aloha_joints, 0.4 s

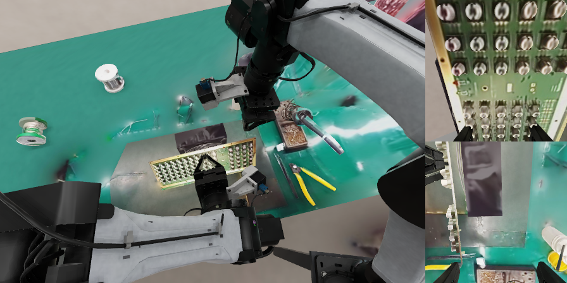R joints 37 123 119 -84 -12 -70, 315 -27 157, -10 19 -98, 95 30 -4, 77. L joints -79 116 66 -59 -64 -20, 204 49 83, 86 30 -42, -40 -12 -91, 55. Camera 60 1 563, 40 8 -91, 10 -99 -4
[-1.382, 2.024, 1.156, -1.023, -1.115, -0.341, 0.59, 0.650, 2.146, 2.080, -1.467, -0.206, -1.220, 0.82]

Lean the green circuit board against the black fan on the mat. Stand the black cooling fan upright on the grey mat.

[-1.372, 2.073, 1.118, -0.891, -1.094, -0.286, 0.15, 0.659, 2.105, 2.071, -1.455, -0.240, -1.227, 0.83]
